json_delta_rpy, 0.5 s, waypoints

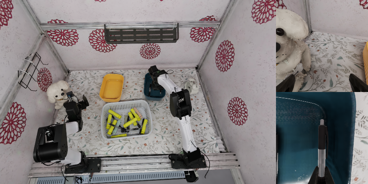R 517 -204 52, 31 -28 -91, -11 -96 26, 9. L 395 383 130, 91 27 -30, 29 -96 1, 92. Camera -113 1 951, 55 -3 -83, -4 -100 1

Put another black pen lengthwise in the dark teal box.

{"right": {"position": {"x": -1.3, "y": 1.3, "z": -30.8}, "rotation": {"roll": -1.8, "pitch": -1.0, "yaw": 0.4}, "grip": 0.00}, "left": {"position": {"x": 0.0, "y": 0.0, "z": 0.1}}}
